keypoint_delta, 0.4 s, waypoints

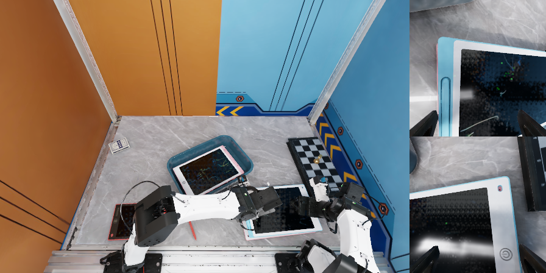R 397 799 322, -23 83 51, 97 26 2, 95. L 194 781 303, 33 87 37, 90 -41 13, 94. Camera 875, 0 77 64, 100 0 0

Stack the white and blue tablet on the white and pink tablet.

R498543491495499489482512478 L494550501478513513481494508
